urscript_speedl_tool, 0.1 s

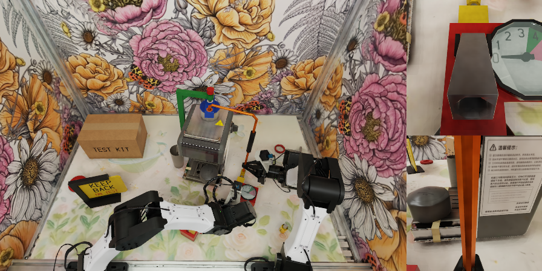R 171 805 504, -92 15 36, 36 0 93, 8. L 110 858 357, 26 72 64, 93 -1 -37, 45. Camera 883, 0 77 64, 100 1 0

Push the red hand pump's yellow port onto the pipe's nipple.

speedl(in_tool([0.000, -0.022, 0.001, 0.00, 0.00, 0.00]), a=5) # right
rq_move(255) # right
speedl(in_tool([0.032, 0.005, 0.031, 0.00, 0.00, 0.00]), a=5) # left
rq_move(255) # left
